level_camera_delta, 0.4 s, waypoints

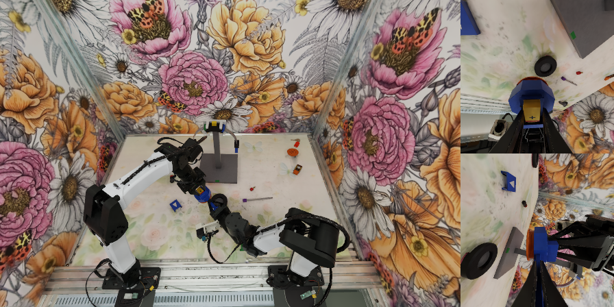R -77 753 374, -62 15 77, -24 -97 0, 7. L -121 729 415, 34 94 -6, 73 -22 65, 28. Camera 887, 0 77 64, 100 0 0

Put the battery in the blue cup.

R504512498498500494493 L497499502503498504501
